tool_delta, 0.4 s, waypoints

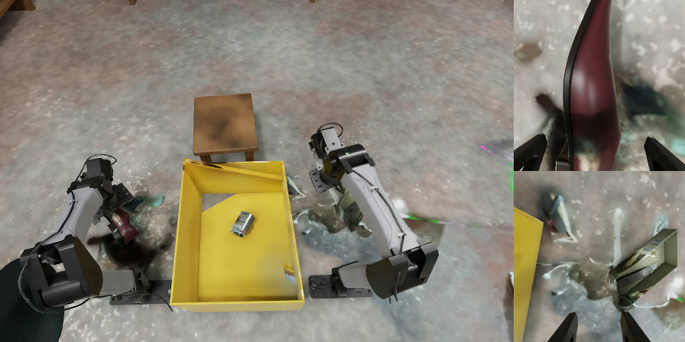R 218 721 377, 13 94 30, 92 -23 31, 40. L -505 832 334, -39 91 14, 65 17 74, 92. Camera 945, 0 87 50, 100 0 0

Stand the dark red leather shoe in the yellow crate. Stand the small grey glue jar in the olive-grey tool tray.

R523461444496508450505 L501494502504500498500
